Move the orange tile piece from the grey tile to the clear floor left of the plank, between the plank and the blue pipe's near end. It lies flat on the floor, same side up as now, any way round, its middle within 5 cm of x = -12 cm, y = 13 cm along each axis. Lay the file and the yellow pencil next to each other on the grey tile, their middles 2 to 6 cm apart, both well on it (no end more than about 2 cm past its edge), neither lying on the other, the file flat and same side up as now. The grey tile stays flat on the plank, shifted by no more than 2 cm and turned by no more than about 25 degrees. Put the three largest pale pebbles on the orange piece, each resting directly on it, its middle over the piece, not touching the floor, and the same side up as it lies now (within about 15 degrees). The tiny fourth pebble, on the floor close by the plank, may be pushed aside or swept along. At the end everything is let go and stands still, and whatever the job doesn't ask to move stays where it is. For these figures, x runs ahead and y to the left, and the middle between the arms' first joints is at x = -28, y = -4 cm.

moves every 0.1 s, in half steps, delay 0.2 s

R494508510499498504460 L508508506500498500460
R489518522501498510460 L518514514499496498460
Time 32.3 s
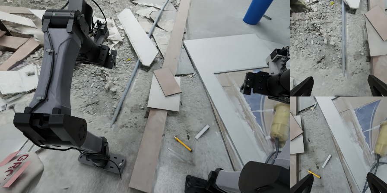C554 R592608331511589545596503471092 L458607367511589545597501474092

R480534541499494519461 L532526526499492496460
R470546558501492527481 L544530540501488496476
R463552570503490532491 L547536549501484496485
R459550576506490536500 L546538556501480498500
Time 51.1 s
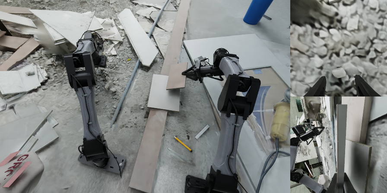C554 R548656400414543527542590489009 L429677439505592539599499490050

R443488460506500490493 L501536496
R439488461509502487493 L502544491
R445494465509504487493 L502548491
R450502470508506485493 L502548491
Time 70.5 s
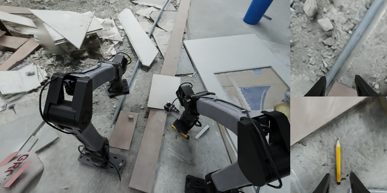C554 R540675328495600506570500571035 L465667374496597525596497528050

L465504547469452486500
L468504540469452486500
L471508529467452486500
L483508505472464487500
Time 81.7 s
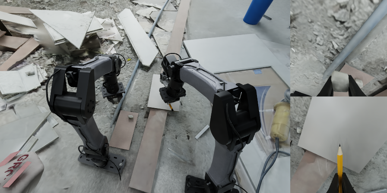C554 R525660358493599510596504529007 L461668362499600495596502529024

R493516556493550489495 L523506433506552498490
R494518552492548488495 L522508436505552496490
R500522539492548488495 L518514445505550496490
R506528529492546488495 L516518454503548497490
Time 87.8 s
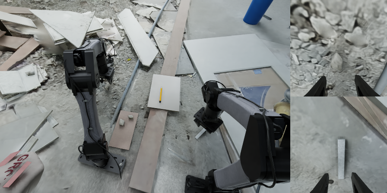C554 R566673328507600500565495424040 L443673400500600499597500477049

R503492510511498501500 L491514505
R504496505509498502500 L489516507
R504496505507498502500 L490518509
R504492505507498502500 L490516509
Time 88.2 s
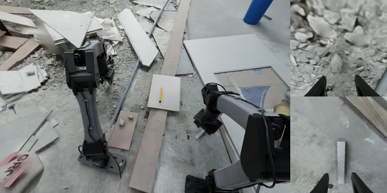C554 R566676328507600502565497424040 L443674400500600498597500477049

R504488507507498502500 L490510509
R504486505505498503500 L489506507
R503484503 L489506507
R501484504 L489506507
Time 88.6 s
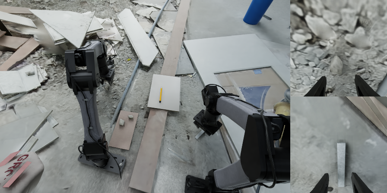C554 R566677328507600503565497424040 L443675400500600497597500477049

R501484504 L491506507
R499484504 L493504506
R499484502 L495500505
R497486503 L498496507
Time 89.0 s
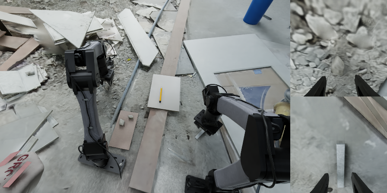C554 R567677328508600503565498424040 L442676400500600497597499476049

R496490501 L500496506
R496494501 L499496504
R496496501 L499496504
R497496503 L499496504
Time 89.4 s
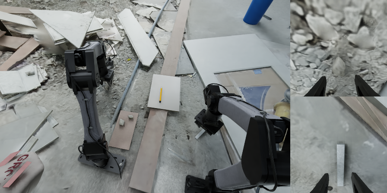C554 R567675328508600505566499425040 L442677400500600497597499476049

R497498503 L499496502
hold
hold
hold
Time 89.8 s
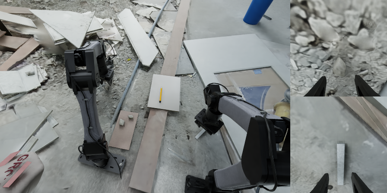C554 R567675328507600505566499425040 L442676401500600498597500476049

hold
R501510498500504500500 L501514498
R500518494 L501524498
R502522493500506500500 L501528498
R502528493 L502536493
R502534493 L503538487
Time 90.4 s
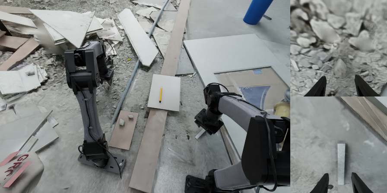C554 R567675328507600505566499425040 L441676402500600499597500476049

R500536494 L502540485
R500536494 L502538485
R500538494 L503536487
R500540494 L503536487
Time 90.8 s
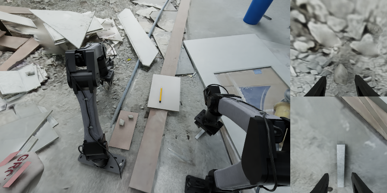C554 R567676328507600506565500424040 L441680403500600500597500476049

R500538494 L502532485
R500534492 L502526485
R500530492 L502520483
R502528491 L502518485
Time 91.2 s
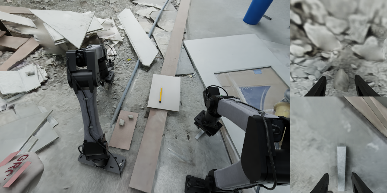C554 R567678328507600506565500424040 L441682403500600500597500476049

R501528489496504499500 L503518482
R501528489496504499500 L503518482
R501522489496504499500 L502514485
R501512496 L502508491
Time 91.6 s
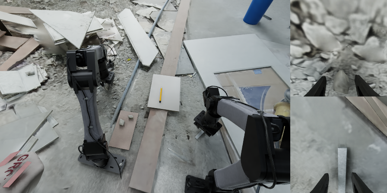C554 R567680328507600506565500424040 L441683402500600499597500476049

R500504500 L501502498
R501504498 L501502498
R501494498 L501498498
R501484498 L501492498
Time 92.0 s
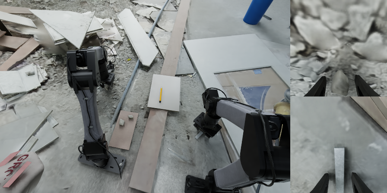C554 R567681327507600505565499424040 L441684401500600498597500476049

R500484500500502500460 L501492498500500500460
R500486500500502500460 L501492498500500500460
R501486502500502500483 L501492498500500500476
R501486502500500500488 L503492497500500500481
R501486502500500500487 L503492497500500500481
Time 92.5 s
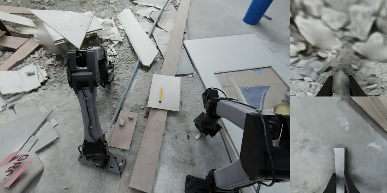C554 R567681327507600504564499423014 L441684401499600498597500476026

R501486502500500500487 L503494497500500500481
R501472504 L503480497
R501462504 L501468498
R499442504 L503450495
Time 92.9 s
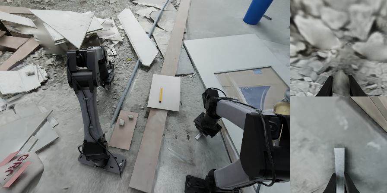C554 R567681327507600503564498423014 L441684401499600498597500476026

R499426502 L503430495
R493418506 L506414492
R488420508 L509402493506500500490
R487448499 L507412494508500500490
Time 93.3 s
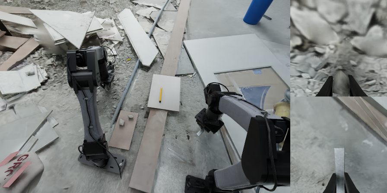C554 R567673329507600505564499423014 L441683399500600495597499476026

R489472491 L506428498508500500490
R490490486 L505444505508500500490
R491492490 L504456507506500500490
R493492496 L505456509508500500490
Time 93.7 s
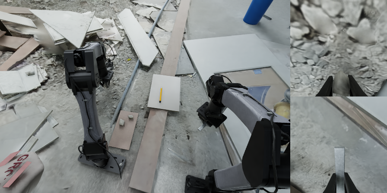C554 R567665330507600504563499422014 L441677398500600495597499476026

R492492500 L505456511508500500490
R494492502 L505460509508500500490
R496492501 L504470507506500500490
R499496502 L505484503
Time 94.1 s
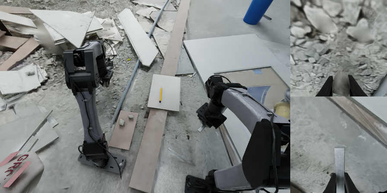C554 R567665329507600503563498422014 L441675398500600495597499476026

hold
L502506499
L500506500
L498506501
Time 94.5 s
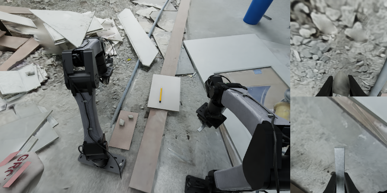C554 R566664329507600504564499423014 L442671399499600498597500475026

L498506501
L498506501
L500506500
L498506501
L500506500
L500506500
L500506500
L500506500
L500504500
L500504500
L500504500
L500504500
R492500510500496500490 L509500481
R485498521502492499490 L517496462
R474498534500486500490 L529490438
R466504543498480499490 L535472432
R463510547496478499490 L538462435511498501490
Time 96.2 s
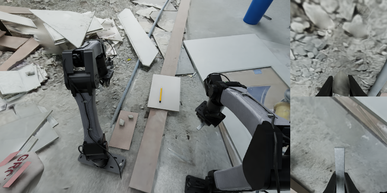C554 R564663332507600507566501424014 L443673394500600494597499476026

R461510548494474500490 L539466437513498501490
R461508548496474499490 L538478435510496499490
R461508548494472500490 L537486432506496500490
R460510544493470498490 L535490432506496500490
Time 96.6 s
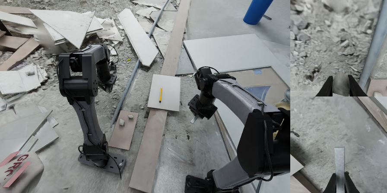C554 R559662339506600508572501430014 L449670383499600495597500476026

R462512544491470498490 L535490432506496500490
R463514539491468498490 L535492432508496500490
R463514537491468498490 L537494430508496500490
R463514537489468497490 L537496430506496498490
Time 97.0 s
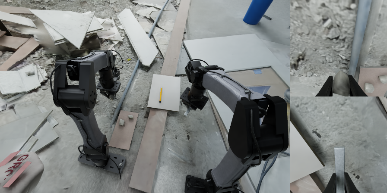C554 R551661350505599511581502441014 L455668369499600495597500476026

R461514538489468497490 L537498430506496498490
R461516538489468497490 L535500430506494498490
R462516535489468497490 L536500426504494499490
R464518535489468497490 L536500426504494499490
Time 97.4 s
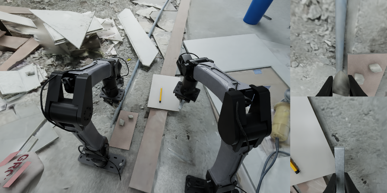C554 R544660360504599512588502452014 L461668357499600496597500476026

R462518535487468497490 L536502426504494499490
R462520535487466497490 L533504423502492499490
R462522533487466497490 L531504419500492500490
R466530528487466497490 L529508417500490500490
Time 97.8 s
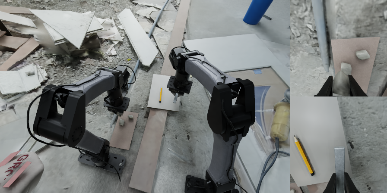C554 R537659369503599513593502464014 L468668345499600499597501476026

R472536520487468497490 L527512416498490501490
R483536507486474495490 L512512437497490503490
R489546499486482495490 L503524451495488504490
R493552496487488497490 L498534463495490504490
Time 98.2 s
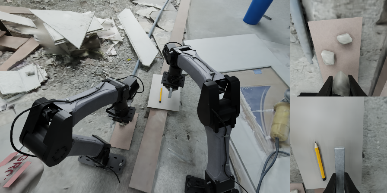C554 R531659376502599513597502477014 L474669334500600501597500475026

R495556497489490497490 L499540465497492503490
R496552501491492498490 L505532480
R496548501494492500490 L507526496505496496490
R496546501494494500490 L507524502505496496490
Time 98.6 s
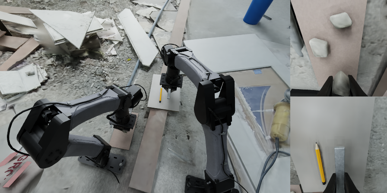C554 R529663376502599510598500480014 L474674327497600497598502478026

R498546499494494500490 L505524503505498496490
R499550496491494498490 L502524501
R498550494491494498490 L502522501
R500554492491494498490 L500522500
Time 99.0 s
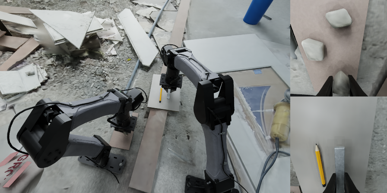C554 R529664377502599511598500481014 L475677327499600498598501480026

R500556492491494498490 L500524500
R500554492491494498490 L499522498
R498548494493494498490 L499518498
R498546494493494498490 L500512500
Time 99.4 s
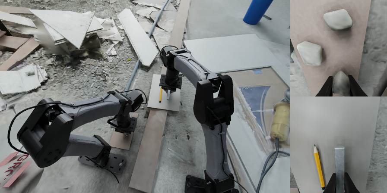C554 R529665377502599510598500481014 L475679327499600499598500480026

R500546492491494498490 L498510499
R502544491491494498490 L497510497
R502544491491494498490 L496510495
R502538491491494498490 L496508495
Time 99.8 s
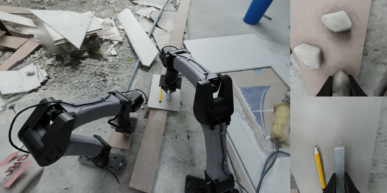C554 R529666377502599511598500481014 L476680328500600500598500480026

R501524496496496499490 L498504499
R500508500
hold
hold
